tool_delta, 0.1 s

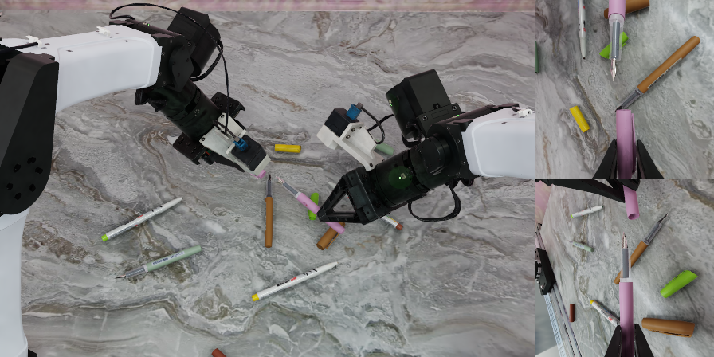R 76 655 369, -73 68 -3, 56 62 55, 10. L -44 672 467, 53 84 -9, -63 32 -71, 16. Camera 724, -1 84 54, 100 1 0

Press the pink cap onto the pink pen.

R500500500500500500490 L519492492502506506484
